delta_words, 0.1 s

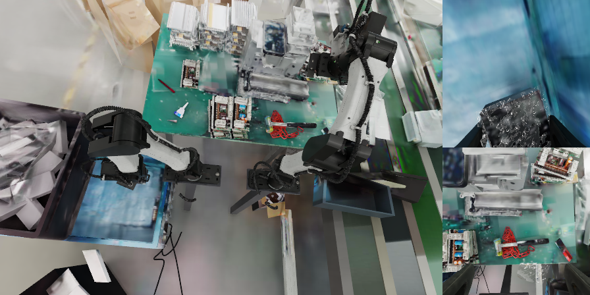R 411 561 518, 6 87 48, 100 -2 -8, 94. L -218 1016 289, -22 94 25, 36 -15 92, 64. Camera 875, 14 91 39, 99 -16 0

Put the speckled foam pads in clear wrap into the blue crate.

R right 0 L right 6 down 23 tipaway 1 ccw 1 tipright 1 close 6
